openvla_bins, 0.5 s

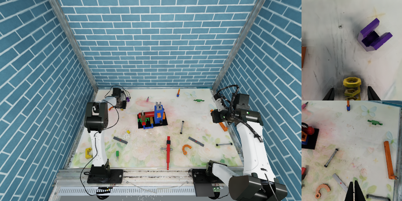R 361 80 718, -13 5 99, 97 -18 14, 0. L -241 45 1062, 6 20 98, 99 9 -8, 46. Camera 861, -1 -64 -77

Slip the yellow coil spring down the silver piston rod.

128 128 128 128 128 128 0 127 129 130 128 128 128 127
